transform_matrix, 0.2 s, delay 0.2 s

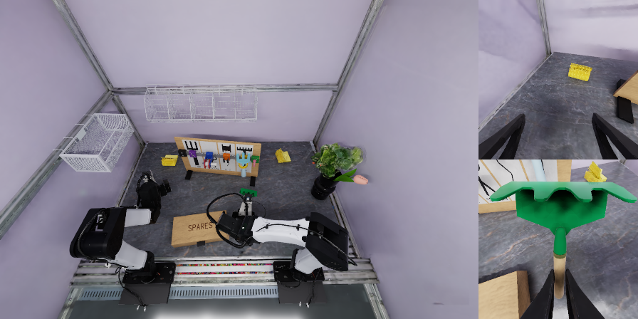R 227 -90 94, 77 -9 -63, -18 -98 -7, 15. L 382 364 94, 86 36 -37, 37 -93 -5, 93. Camera -120 -66 886, 63 0 -77, -1 -100 -1
right matrix: 0.611 -0.175 0.772 0.227 -0.167 -0.982 -0.091 -0.090 0.774 -0.073 -0.629 0.094; gripper: 0.015
left matrix: 0.359 0.372 0.856 0.382 0.091 -0.927 0.365 0.364 0.929 -0.053 -0.366 0.094; gripper: 0.093

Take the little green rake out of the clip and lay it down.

right matrix: 0.808 -0.208 0.551 0.171 -0.187 -0.978 -0.095 -0.141 0.558 -0.026 -0.829 0.076; gripper: 0.008
left matrix: 0.359 0.372 0.856 0.382 0.091 -0.927 0.365 0.364 0.929 -0.053 -0.366 0.095
